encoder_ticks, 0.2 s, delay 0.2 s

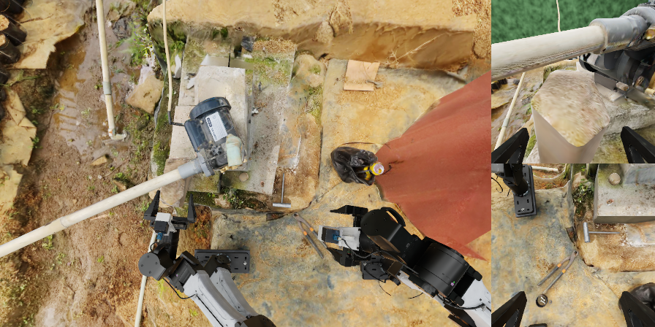R joints 52 91 107 -82 -17 -26, 175 -15 292, 2 49 -87, 99 -14 -6, 94. L joints 56 50 18 25 61 11, 258 428 230, 99 -10 -5, -10 -99 -10, 94. Camera 299 206 945, 8 2 -100, 0 -100 -2
2635,3079,3268,1114,1859,1750,94,2688,2611,2255,2330,2747,2171,94

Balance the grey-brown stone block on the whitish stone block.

2635,3079,3268,1114,1859,1750,94,2815,2476,2237,2151,2850,2211,94
